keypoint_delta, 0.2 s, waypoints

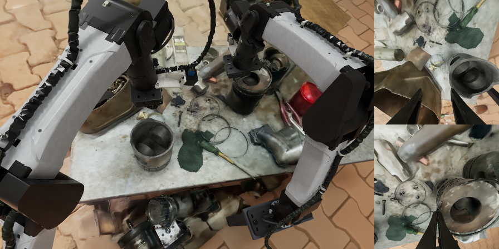R 226 471 453, 15 97 21, 97 -19 17, 5. L -36 414 304, 14 97 21, 16 19 -97, 52. Camera 623, 11 87 48, 99 -13 0

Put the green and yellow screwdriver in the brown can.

R501497498503499503494501501 L530514493492500496507503489
